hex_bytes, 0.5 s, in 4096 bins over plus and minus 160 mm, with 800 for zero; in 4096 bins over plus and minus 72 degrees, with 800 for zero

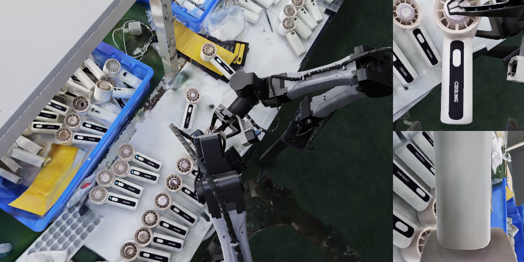R 58 856 252, -64 37 -67, -54 -84 5, 53. L 74 765 148, 21 90 39, 78 -39 48, 69. Camera 1015, 0 95 30, 100 0 0

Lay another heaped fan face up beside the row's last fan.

7FC8017FF7FE7F87FAE028008007FF7FD8017FB3EC
